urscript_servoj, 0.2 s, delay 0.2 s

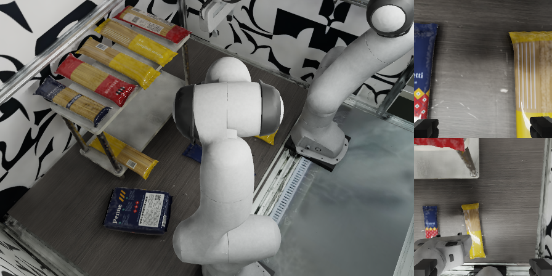R joints 8 -25 -1 -132 0 99 49, 386 -260 420, -14 0 -99, 5 -100 -1, 77. L joints -52 19 -6 -137 6 156 -26, 263 -121 101, 1 0 -100, 15 -99 0, 77. Camera -109 516 1177, 32 -43 -84, -82 -57 -2
servoj([0.1351, -0.4442, -0.0199, -2.3124, 0.0072, 1.7303, 0.8536]) # right
rq_move(4) # right
servoj([-0.9047, 0.3259, -0.0996, -2.3945, 0.1037, 2.7297, -0.4616]) # left
rq_move(3) # left

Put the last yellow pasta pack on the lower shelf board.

rq_move(3) # right
servoj([-0.9384, 0.3934, -0.1692, -2.2717, 0.0283, 2.6469, -0.4997]) # left
rq_move(0) # left
